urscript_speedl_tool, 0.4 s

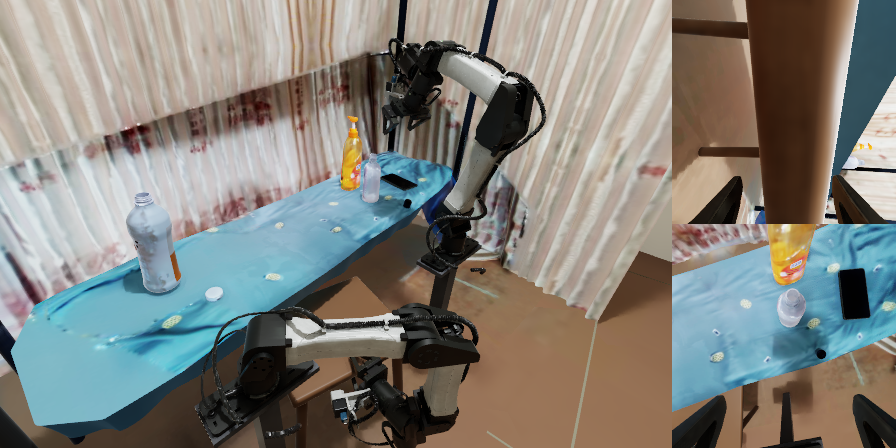R 191 265 1003, -26 87 43, 86 0 51, 93. L 47 728 524, -58 9 81, -4 -100 8, 67. Camera 1017, 0 52 86, 100 0 0

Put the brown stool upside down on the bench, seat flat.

speedl(in_tool([0.000, 0.000, 0.000, 0.00, 0.00, 0.00]), a=5) # right
rq_move(1) # right
speedl(in_tool([0.001, 0.002, 0.005, -0.02, 0.02, 0.00]), a=5) # left
rq_move(255) # left
